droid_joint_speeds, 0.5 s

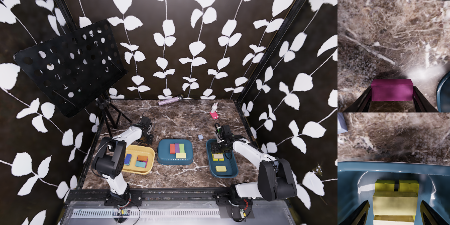R joints 9 82 45 -40 2 6, 268 -268 39, 22 1 -97, 4 -100 0, 73. L joints -16 99 61 -37 -1 -1, 337 208 24, 21 -6 -98, -26 -96 0, 61. Camera -101 71 899, 62 -2 -78, -1 -100 2

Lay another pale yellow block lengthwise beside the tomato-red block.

[0.00, 0.00, 0.00, 0.00, 0.00, 0.00, 0.21, 0.00, 0.00, 0.00, 0.00, 0.00, 0.00, 0.46]
